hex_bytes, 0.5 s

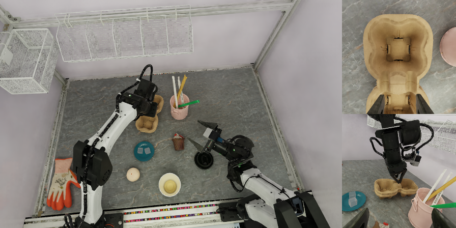R 84 691 258, -84 -1 55, 54 -20 82, 78. L -121 791 405, 8 93 35, 98 0 -22, 39. Camera 895, -2 90 43, 100 2 0

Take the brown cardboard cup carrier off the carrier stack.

8647668338B78597D22658047FD7F98007F380296D
